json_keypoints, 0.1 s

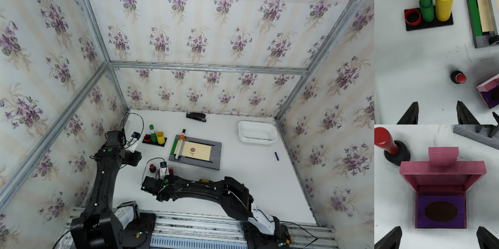R 171 176 58, 49 13 -86, 26 -97 0, 87. L 256 333 168, 49 -13 -86, -25 -97 0, 46. Camera -127 58 889, 65 4 -76, 7 -100 1
{"right": {"points": [112.2, 160.4, 161.0, 157.4, 227.9, 57.7, 184.8, 124.6, 57.6]}, "left": {"points": [197.8, 348.4, 271.5, 248.0, 301.3, 167.9, 264.8, 365.0, 168.0]}}

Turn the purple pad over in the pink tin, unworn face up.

{"right": {"points": [118.5, 161.7, 148.3, 163.3, 229.0, 44.5, 190.9, 125.0, 44.8]}, "left": {"points": [197.8, 348.2, 271.6, 248.1, 301.2, 167.9, 264.8, 364.8, 168.1]}}
